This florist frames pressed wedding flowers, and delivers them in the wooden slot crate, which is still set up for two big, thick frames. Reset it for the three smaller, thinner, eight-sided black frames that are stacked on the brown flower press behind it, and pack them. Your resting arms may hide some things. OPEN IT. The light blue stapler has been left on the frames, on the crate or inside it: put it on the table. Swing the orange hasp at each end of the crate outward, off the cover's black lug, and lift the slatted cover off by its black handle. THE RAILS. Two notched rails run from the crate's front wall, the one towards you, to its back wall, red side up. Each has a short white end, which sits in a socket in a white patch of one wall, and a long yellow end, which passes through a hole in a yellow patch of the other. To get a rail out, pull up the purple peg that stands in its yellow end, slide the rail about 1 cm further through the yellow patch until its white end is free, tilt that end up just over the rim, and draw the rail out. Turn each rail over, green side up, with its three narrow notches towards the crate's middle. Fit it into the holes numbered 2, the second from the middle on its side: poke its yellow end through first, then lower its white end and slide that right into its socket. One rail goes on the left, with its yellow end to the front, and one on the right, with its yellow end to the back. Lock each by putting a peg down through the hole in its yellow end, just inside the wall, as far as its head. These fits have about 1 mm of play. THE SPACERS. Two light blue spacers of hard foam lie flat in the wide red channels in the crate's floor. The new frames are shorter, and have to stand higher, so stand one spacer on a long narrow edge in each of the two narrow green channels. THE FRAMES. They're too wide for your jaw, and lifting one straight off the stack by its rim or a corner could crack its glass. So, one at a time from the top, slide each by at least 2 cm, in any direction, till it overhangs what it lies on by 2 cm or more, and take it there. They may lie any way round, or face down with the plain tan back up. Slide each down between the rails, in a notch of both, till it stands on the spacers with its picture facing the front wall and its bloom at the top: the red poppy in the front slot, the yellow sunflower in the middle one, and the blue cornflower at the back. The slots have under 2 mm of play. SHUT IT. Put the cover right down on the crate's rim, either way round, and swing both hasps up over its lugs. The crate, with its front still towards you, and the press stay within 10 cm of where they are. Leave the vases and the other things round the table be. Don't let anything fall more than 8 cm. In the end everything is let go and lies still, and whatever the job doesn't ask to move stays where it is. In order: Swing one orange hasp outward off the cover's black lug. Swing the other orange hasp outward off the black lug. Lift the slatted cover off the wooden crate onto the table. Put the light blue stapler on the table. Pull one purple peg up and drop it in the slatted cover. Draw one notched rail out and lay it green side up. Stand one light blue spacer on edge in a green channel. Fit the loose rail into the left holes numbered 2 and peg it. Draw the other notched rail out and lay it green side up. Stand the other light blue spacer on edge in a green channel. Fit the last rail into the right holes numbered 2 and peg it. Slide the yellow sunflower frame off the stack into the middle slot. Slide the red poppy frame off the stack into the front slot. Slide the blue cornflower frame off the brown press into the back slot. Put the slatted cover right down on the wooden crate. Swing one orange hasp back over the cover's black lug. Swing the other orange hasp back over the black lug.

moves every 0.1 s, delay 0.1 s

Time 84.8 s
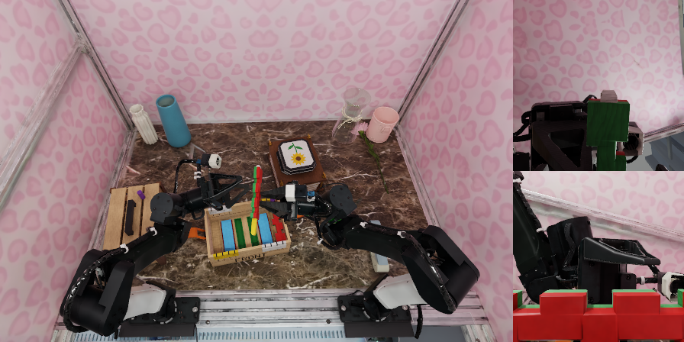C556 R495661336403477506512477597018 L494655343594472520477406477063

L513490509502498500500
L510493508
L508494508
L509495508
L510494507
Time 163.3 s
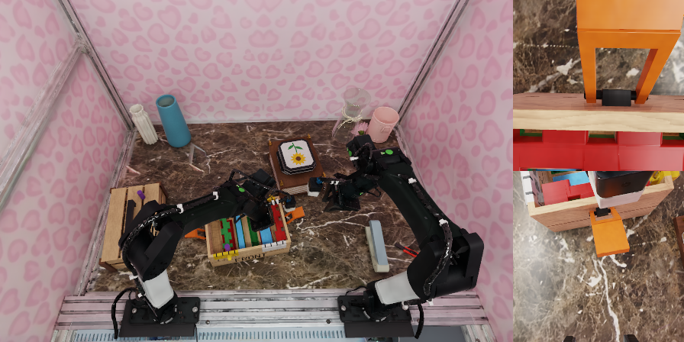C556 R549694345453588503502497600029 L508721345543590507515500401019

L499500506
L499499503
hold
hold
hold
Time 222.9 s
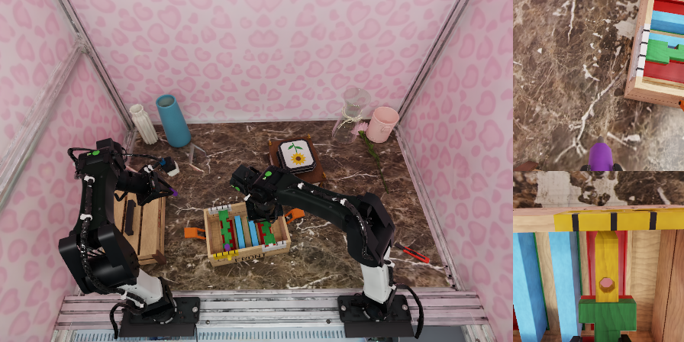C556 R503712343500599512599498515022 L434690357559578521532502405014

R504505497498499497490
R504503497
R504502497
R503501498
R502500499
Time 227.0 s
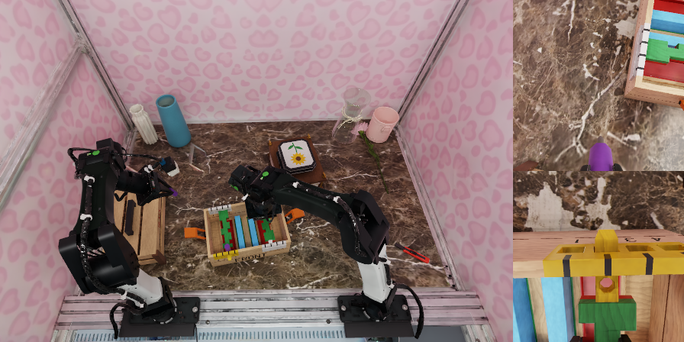C556 R503716348503598517599494516022 L434690357559578521532502405014

R497499511
R497499510500499502490
R498499508
R498498505
R499498503
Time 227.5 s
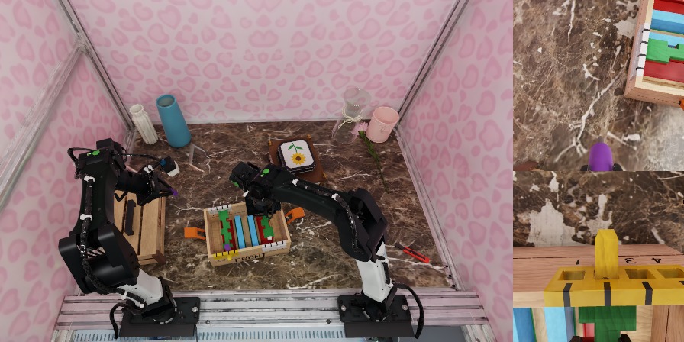C556 R502716351502598518599496515022 L434690357559578521532502405014

R499498502
R499498502
R499498502
R499498502
R499497501
R499498500
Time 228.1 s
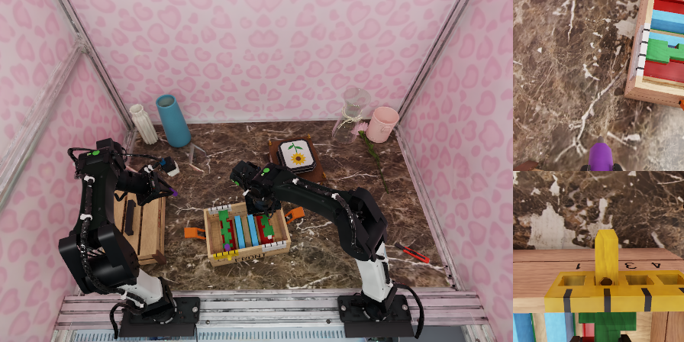C556 R502716352501598518599496516022 L434690357559578521532502405014

R499498499
R499498499
R499498499
R499498499
R499499499
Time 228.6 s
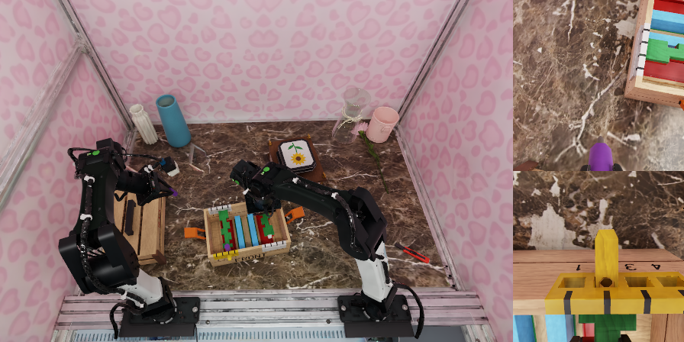C556 R502716352501598518599496516022 L434690357559578521532502405014

R499499499
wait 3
R499500498503500501490
R498500498506499501490
R499501498508500502490
R501501499510500502490
R500501498512500502490
R500502498513501502490
R500502498514501503490
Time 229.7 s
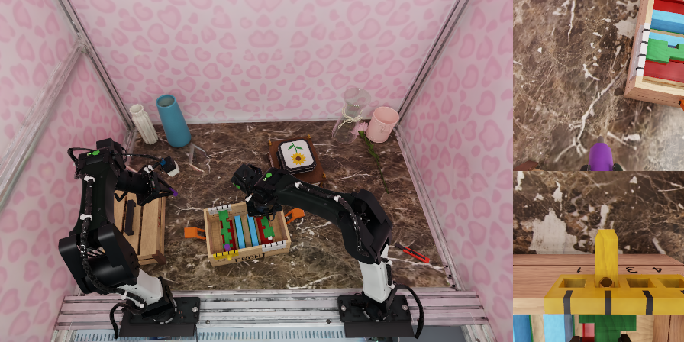C556 R502718352499596527598496517022 L434690357559578521532502405014

R500502498514502503490
R500501498510502503490
R500500499506502502490
R500499499504501502490
R501499498503501501490
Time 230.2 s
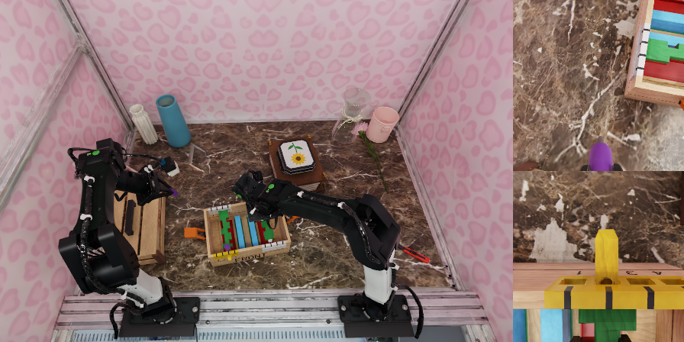C556 R502719352498594535598496517022 L434690357559578521532502405014

R501499498503501501490
R501499498
R501498498
R501498499
R501498500
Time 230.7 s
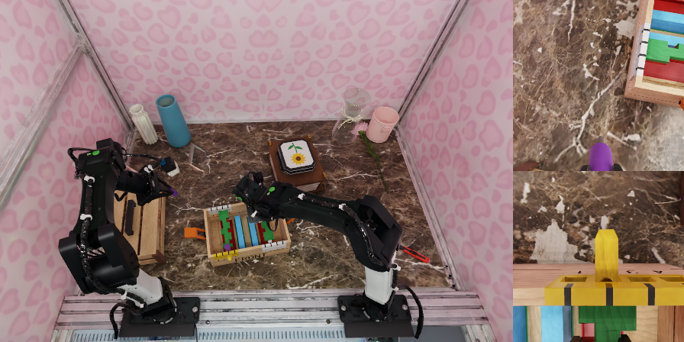C556 R502719352497593538599497516022 L434690357559578521532502405014

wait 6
R501500499
hold
R501500498
R501500497
R501500496
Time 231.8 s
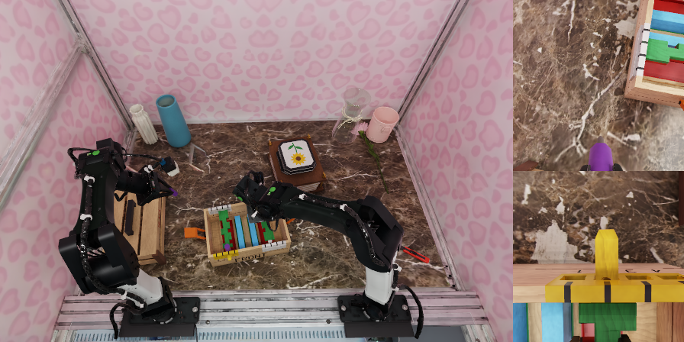C556 R502718352497592538599497516021 L434690357559578521532502405014

R501500496
R501500496
R501501496
R501501496
R501501496
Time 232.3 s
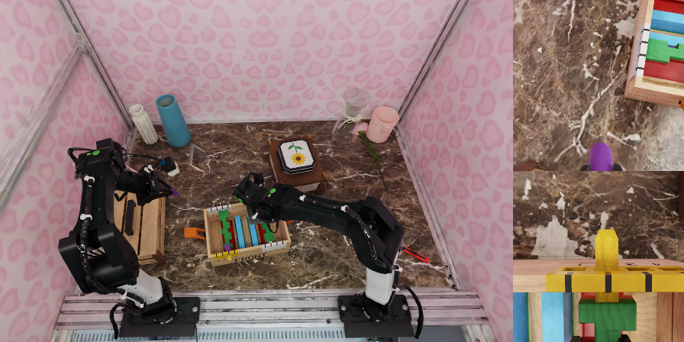C556 R502718351497592538599497516021 L434690357559578521532502405014

R501501496
R501500495
R501500494
R502500493
R501501493
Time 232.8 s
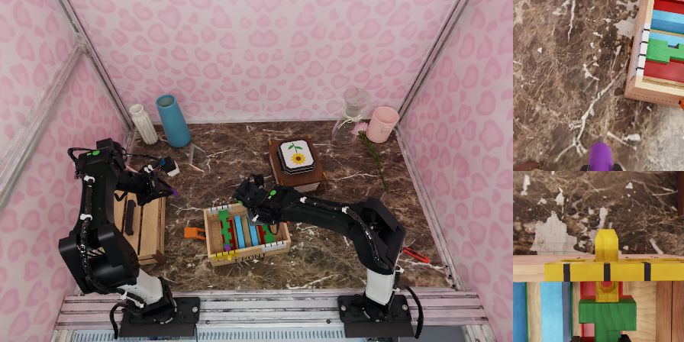C556 R502718349497592539599497516021 L434690357559578521532502405014

R501501494
R501500497
R501500498
R501500498
R501500498
R501500498
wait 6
R500500499499500500515
R500500499499500500515
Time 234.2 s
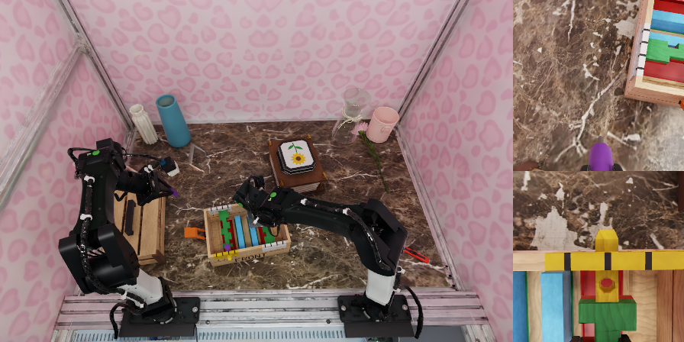C556 R503718348497592539599497516022 L434690357559578521532502405014

R500500499500500501513
R497501501
R496502502
R496503502
R496495503 L514502505498502502490
